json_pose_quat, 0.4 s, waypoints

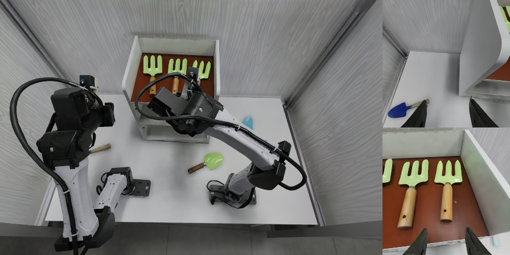R 234 -33 379, 88 -9 -47, -9 -100 2, 43. L 172 252 370, 81 10 -58, 12 -99 0, 49. Camera -183 -45 904, 49 2 -87, 7 -100 2
{"right": {"position": [0.234, -0.033, 0.379], "rotation": [0.032, 0.858, -0.035, 0.512], "gripper": 0.043}, "left": {"position": [0.172, 0.252, 0.370], "rotation": [0.029, -0.887, -0.053, -0.459], "gripper": 0.049}}

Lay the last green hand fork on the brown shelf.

{"right": {"position": [0.220, -0.042, 0.383], "rotation": [0.039, 0.832, -0.046, 0.552], "gripper": 0.045}, "left": {"position": [0.172, 0.252, 0.369], "gripper": 0.050}}
